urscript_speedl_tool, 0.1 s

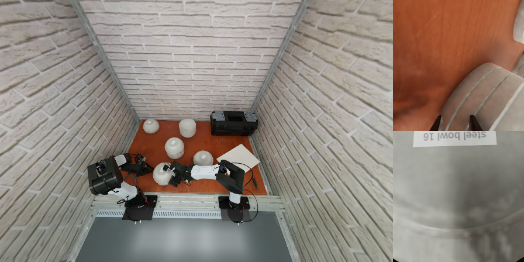R -160 832 267, -57 81 16, 29 1 96, 93. L -331 840 313, 71 69 15, 59 -69 42, 24. Camera 877, 1 77 64, 100 -1 0

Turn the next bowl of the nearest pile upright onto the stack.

speedl(in_tool([-0.004, 0.001, -0.003, 0.00, 0.00, 0.00]), a=5) # right
rq_move(0) # right
speedl(in_tool([-0.002, 0.006, 0.003, -0.02, 0.00, -0.02]), a=5) # left
rq_move(190) # left
